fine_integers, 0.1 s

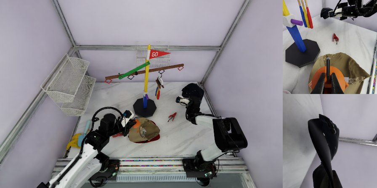R 435 -340 147, 88 -38 -30, 28 -9 95, 4. L 202 110 209, 50 -77 -39, -83 -56 5, 12. Camera -130 74 885, 64 -2 -77, -1 -100 1
43519,-33967,14688,16127,10905,7716,404,20211,10997,20937,19918,-10195,12883,1166

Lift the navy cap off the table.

43540,-33955,14706,16120,10890,7718,0,19253,13751,19452,18815,-10915,12982,0
